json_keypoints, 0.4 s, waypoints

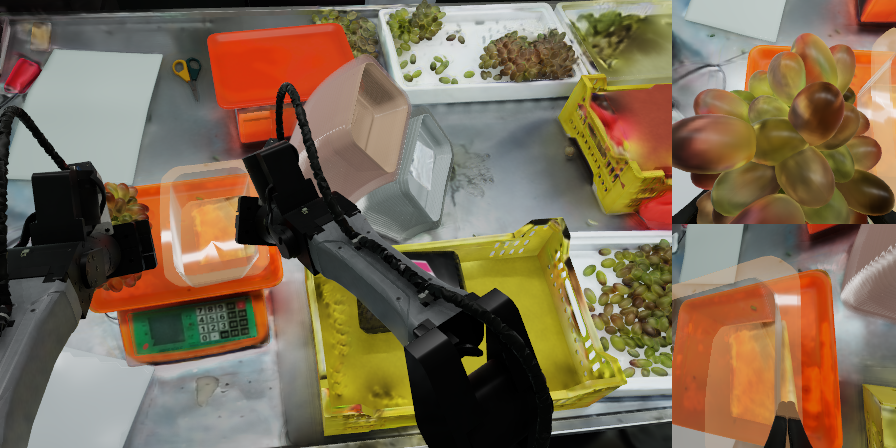R 445 70 207, 52 38 -76, 15 -92 -36, 2. L 388 262 229, 59 12 -80, 22 -98 1, 84. Camera 7 -1 878, 54 -6 -84, -4 -100 5
{"right": {"points": [382.5, 24.1, 298.3, 443.7, 79.9, 210.7, 446.9, 59.3, 202.8]}, "left": {"points": [317.1, 247.6, 324.4, 399.2, 211.9, 229.2, 376.5, 312.9, 228.1]}}

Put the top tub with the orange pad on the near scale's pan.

{"right": {"points": [395.2, 50.6, 279.8, 458.8, 103.0, 192.0, 461.8, 84.4, 185.3]}, "left": {"points": [328.8, 250.3, 336.7, 423.0, 222.7, 251.4, 398.4, 320.0, 251.8]}}
